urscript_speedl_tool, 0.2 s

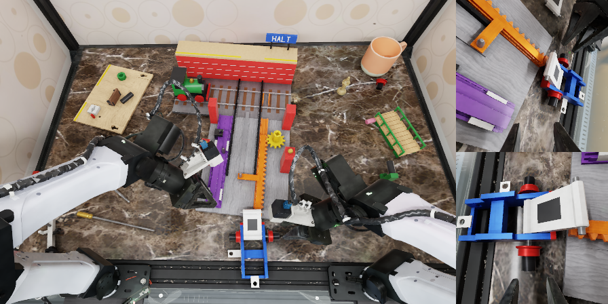R 121 657 114, -61 78 -15, -2 18 98, 28. L -62 617 179, 69 69 -22, 33 -57 -75, 33. Camera 702, -2 90 44, 100 3 0

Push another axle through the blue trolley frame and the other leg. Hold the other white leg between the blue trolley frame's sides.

speedl(in_tool([0.000, 0.005, -0.060, -0.04, -0.29, -0.01]), a=5) # right
rq_move(147) # right
speedl(in_tool([0.011, -0.086, -0.067, 0.31, 0.01, -0.62]), a=5) # left
rq_move(150) # left
